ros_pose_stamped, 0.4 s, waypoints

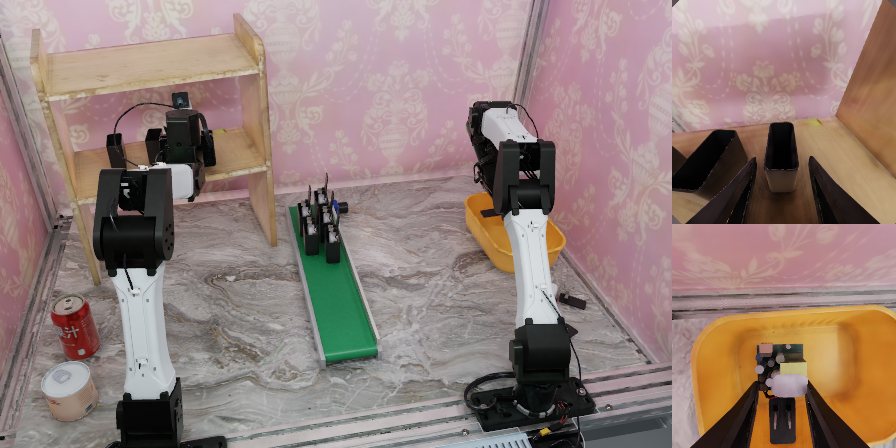R 464 -457 83, -6 -40 -91, -100 4 5, 49. L 581 229 258, 98 1 -20, 1 -100 0, 55. Camera -587 152 852, 80 -16 -58, -20 -98 0
right_pose: {position: {x: 0.4638, y: -0.4571, z: 0.0833}, orientation: {x: 0.679, y: -0.703, z: 0.126, w: 0.167}}
right_gripper: {position: 0.0489}
left_pose: {position: {x: 0.5812, y: 0.2293, z: 0.2578}, orientation: {x: -0.773, y: -0.005, z: -0.634, w: 0.005}}
left_gripper: {position: 0.0552}

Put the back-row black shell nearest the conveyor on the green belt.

right_pose: {position: {x: 0.4649, y: -0.4563, z: 0.0994}, orientation: {x: 0.677, y: -0.705, z: 0.140, w: 0.159}}
right_gripper: {position: 0.0427}
left_pose: {position: {x: 0.5809, y: 0.2292, z: 0.2572}, orientation: {x: -0.772, y: -0.005, z: -0.635, w: 0.005}}
left_gripper: {position: 0.0556}
